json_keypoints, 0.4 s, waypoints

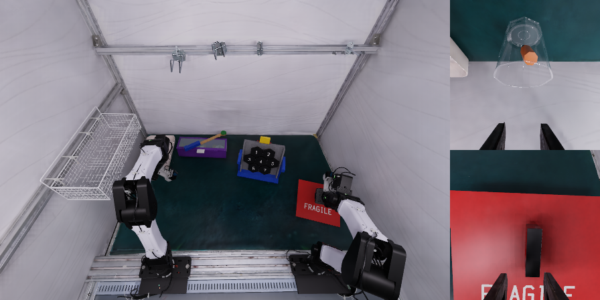R 268 -401 84, 53 -15 -84, -26 -97 1, 34. L 343 428 167, 1 60 -80, -100 1 0, 29. Camera -133 64 887, 66 -1 -75, -2 -100 0
{"right": {"points": [205.2, -383.1, 184.7, 275.3, -374.8, 83.9, 261.4, -427.1, 84.5]}, "left": {"points": [341.6, 355.9, 263.3, 317.9, 428.2, 167.2, 367.3, 427.7, 167.4]}}

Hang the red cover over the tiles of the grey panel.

{"right": {"points": [213.0, -388.9, 186.2, 283.9, -382.8, 85.8, 268.5, -435.4, 86.6]}, "left": {"points": [342.3, 356.3, 264.2, 318.1, 428.0, 167.9, 366.9, 427.8, 167.9]}}
